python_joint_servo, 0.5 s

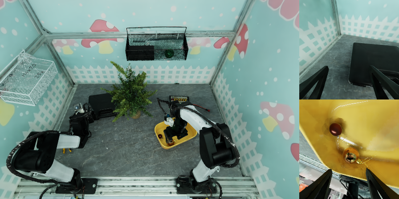R joints 16 93 65 -71 -13 -8, 220 -201 81, -23 16 -96, 36 -90 -23, 72. L joints -3 90 22 51 -23 -6, 389 343 111, 91 33 -27, 34 -94 0, 91. Camera -124 -66 873, 63 0 -78, 0 -100 0
right.servo_j([0.286, 1.631, 1.135, -1.245, -0.223, -0.131])
right.gripper.move(0.072)
left.servo_j([-0.059, 1.564, 0.378, 0.896, -0.405, -0.108])
left.gripper.move(0.091)

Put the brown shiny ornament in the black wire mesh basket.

right.servo_j([0.332, 1.666, 0.994, -1.002, -0.191, -0.050])
right.gripper.move(0.074)
